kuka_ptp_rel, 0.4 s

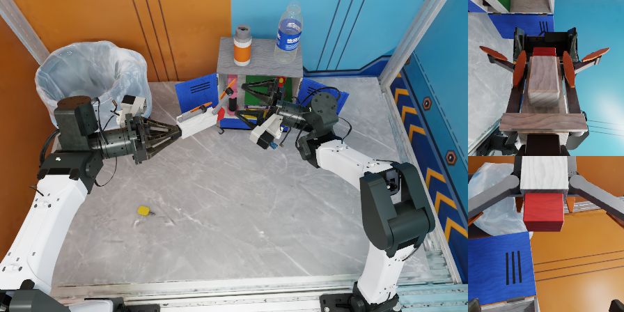R joints 16 115 73 56 -56 -71, 458 -28 279, 29 95 14, 6 -16 98, 92. L joints -2 84 71 -17 69 -62, 353 132 311, 26 -95 -17, 5 -17 98, 22. Camera 2 18 860, 47 -3 -88, -5 -100 0

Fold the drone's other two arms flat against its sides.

R: PTP_REL {A1 3.40, A2 -1.25, A3 -1.26, A4 -0.21, A5 2.80, A6 -0.38}
R: GRIP(93.0)
L: PTP_REL {A1 0.00, A2 0.00, A3 0.00, A4 0.00, A5 0.00, A6 -0.06}
L: GRIP(0.0)
